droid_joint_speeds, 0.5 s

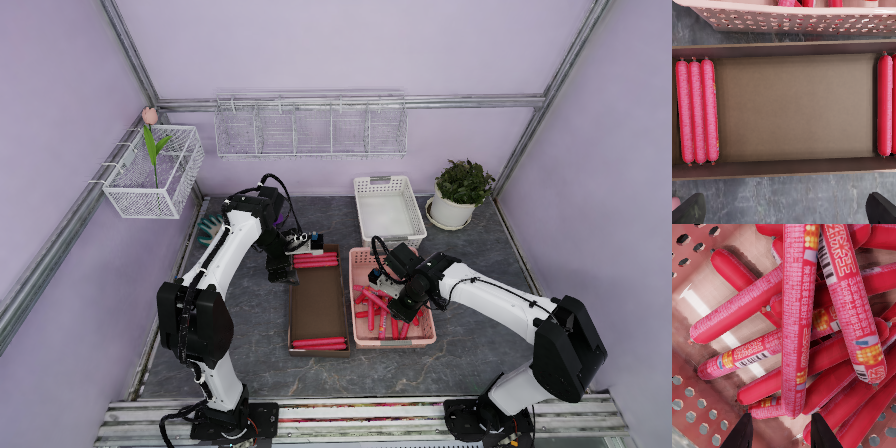R joints 38 90 65 -56 -4 -14, 233 -107 79, 7 15 -99, 78 -62 -4, 35. L joints -13 102 96 -78 22 75, 323 164 169, 0 -38 -92, -100 -2 1, 93. Camera -113 67 870, 64 -1 -77, -2 -100 0

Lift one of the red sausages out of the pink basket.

[0.01, 0.03, -0.23, 0.26, 0.00, 0.01, 0.63, 0.00, 0.00, 0.00, 0.00, 0.00, 0.00, 0.00]
